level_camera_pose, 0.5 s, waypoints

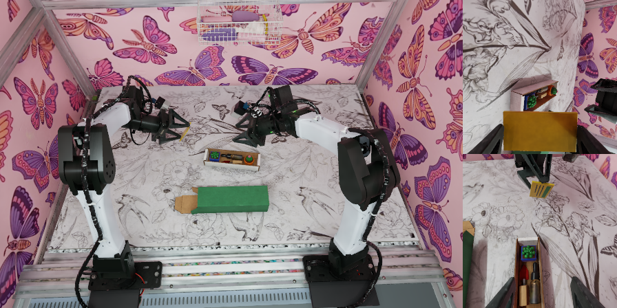R 20 725 553, -81 56 18, 19 -5 98, 52. L -169 757 587, 84 51 16, 52 -86 4, 71. Camera 877, 0 84 54, 100 0 0
R505681388419556518519495598052 L458689397584551516552414504071

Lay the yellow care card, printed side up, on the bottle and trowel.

R504674390405527516515496599053 L467680397593530521531405500064
